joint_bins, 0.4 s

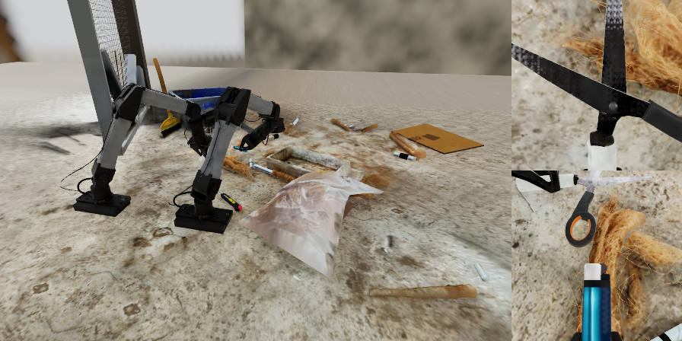R joints -24 122 99 -80 -44 -109, 380 -251 128, 13 71 -70, 98 -19 -1, 18. L joints -41 120 97 -56 -10 -38, 356 -65 85, 25 1 -97, -5 -100 -2, 15. Camera -707 -560 612, 86 19 -47, 22 -98 0

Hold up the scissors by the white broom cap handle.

128 128 128 128 128 128 0 122 149 162 114 129 129 0
